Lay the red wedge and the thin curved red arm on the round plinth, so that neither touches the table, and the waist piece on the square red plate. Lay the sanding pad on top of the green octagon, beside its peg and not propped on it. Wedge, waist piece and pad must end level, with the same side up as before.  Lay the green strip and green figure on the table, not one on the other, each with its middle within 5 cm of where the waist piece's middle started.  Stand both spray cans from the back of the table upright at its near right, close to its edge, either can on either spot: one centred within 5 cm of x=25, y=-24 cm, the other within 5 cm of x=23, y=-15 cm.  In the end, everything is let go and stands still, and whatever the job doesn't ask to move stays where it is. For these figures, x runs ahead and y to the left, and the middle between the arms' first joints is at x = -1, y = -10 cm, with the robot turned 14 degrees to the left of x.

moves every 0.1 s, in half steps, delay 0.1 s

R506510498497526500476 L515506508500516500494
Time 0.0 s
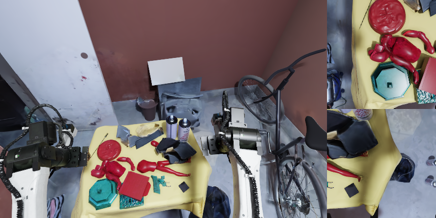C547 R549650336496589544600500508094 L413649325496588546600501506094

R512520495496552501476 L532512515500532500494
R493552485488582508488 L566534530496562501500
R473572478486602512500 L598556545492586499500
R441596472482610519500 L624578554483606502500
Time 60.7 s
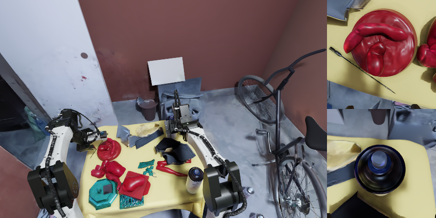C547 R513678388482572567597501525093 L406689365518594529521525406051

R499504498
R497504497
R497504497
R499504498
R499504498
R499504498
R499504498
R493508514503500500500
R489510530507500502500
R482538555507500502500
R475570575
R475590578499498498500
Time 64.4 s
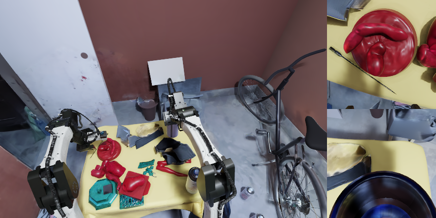C547 R509666385487578561598500521067 L406689365518594529521525406051

R511452339522520507490
R513470348521522506490
R513498359521522509490
R511516366522522510490
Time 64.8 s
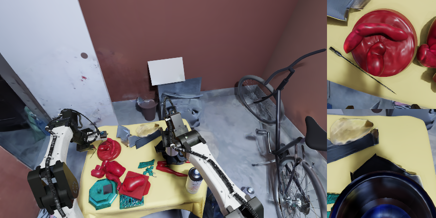C547 R507664356489576564598500518067 L406689365518594529521525406051

R511544379522522510490
R509562391520520511490
R509568410518516508490
R511566424514514507490
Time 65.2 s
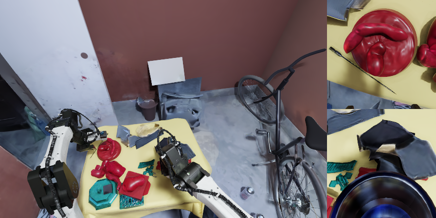C547 R506677332489575565599500517067 L406689365518594529521525406051

R508540451514508504490
R505522466513502502490
R506498489514504504490
R511488501515506505490
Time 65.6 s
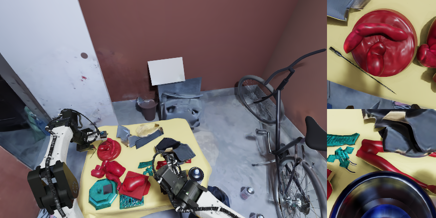C547 R505688322488576563598499520067 L406689365518594529521525406051

R514484507515508505490
R515484508514508504490
R515484508514508504490
R514486507513508502490
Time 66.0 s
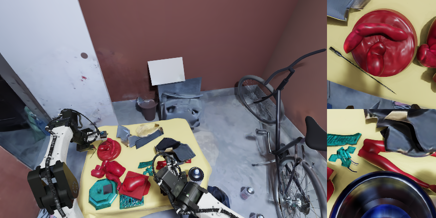C547 R505688321488575565598499520067 L406689365518594529521525406051

R512486505510508502490
R507490505507504502490
R504496502
hold
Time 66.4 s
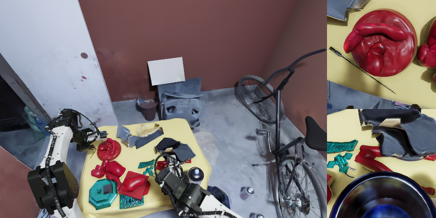C547 R506686322489572568599500517067 L406689365518594529521525406051

hold
hold
hold
R493510504503500503490
R488516508504500507490
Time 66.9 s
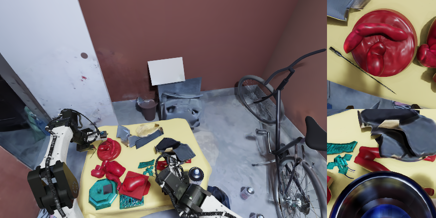C547 R506686322489571569599500516067 L406689365518594529521525406051

R490528506502500506490
R491534505
R497532503500500503490
R500530500499500498490
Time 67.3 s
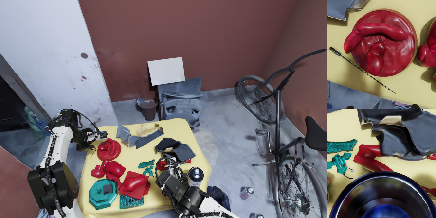C547 R506691322488571570599501516067 L406689365518594529521525406051

R500518500
R500510500499500498490
R500510497
R500510497
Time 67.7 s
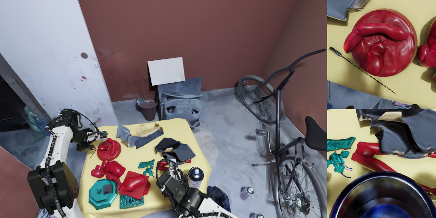C547 R506693322488571570599500516067 L406689365518594529521525406051

R505514493493500495524
R511520491491500492524
R521508482485498486515
R532496472480498477500
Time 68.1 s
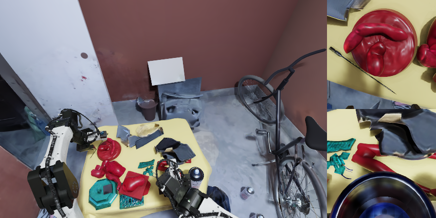C547 R506693323488570570599501516090 L406689365518594529521525406051

R535446470480500477500
R533398471482502479500
R538388464487504488500
R546410452488504489500
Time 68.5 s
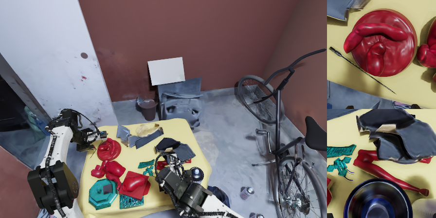C547 R507679322490570571599500515090 L406689365518594529521525406051

R541460443488498489500
R529480448492494494500
R521498463491496492500
R519506476489498491500
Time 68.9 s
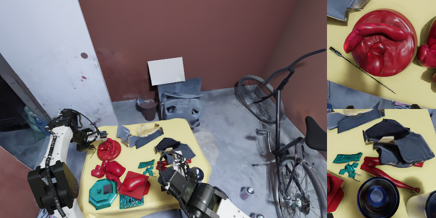C547 R509667318486567572599504516090 L406689365518594529521525406051

R517512483487500488500
R515512484488498489500
R514512485488498489500
R512512487488498489500
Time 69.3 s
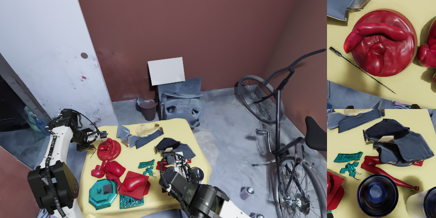C547 R510667317486568572599504516090 L406689365518594529521525406051

R512512487488498489500
R508514488489498491500
R506514489492498494500
R502512493495498497500
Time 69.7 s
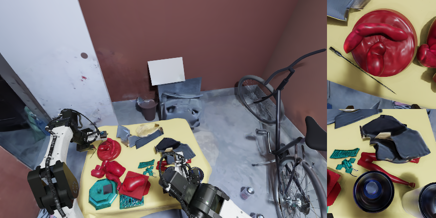C547 R511667316488570570599500516090 L406689365518594529521525406051

R500506497
R499504498
hold
hold
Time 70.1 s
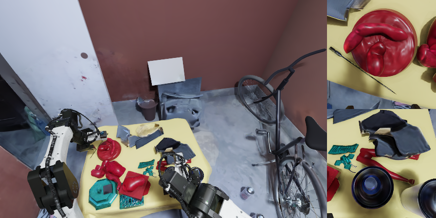C547 R511668315489572569599500517090 L406689365518594529521525406051

hold
hold
hold
hold
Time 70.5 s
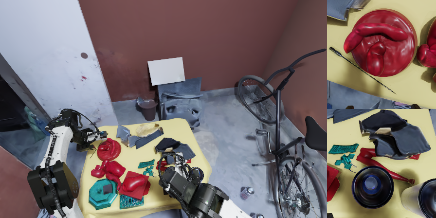C547 R511668315488572569599500517090 L406689365518594529521525406051

hold
hold
hold
hold
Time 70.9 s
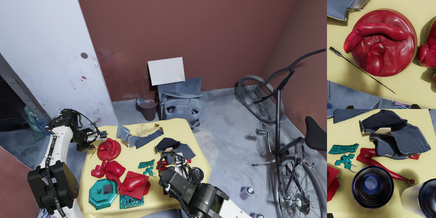C547 R511668315488572569599500517090 L406689365518594529521525406051

hold
hold
hold
hold
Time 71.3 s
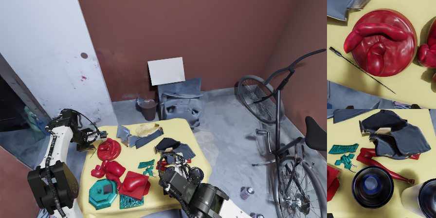C547 R511668315488572569599500517090 L406689365518594529521525406051

done
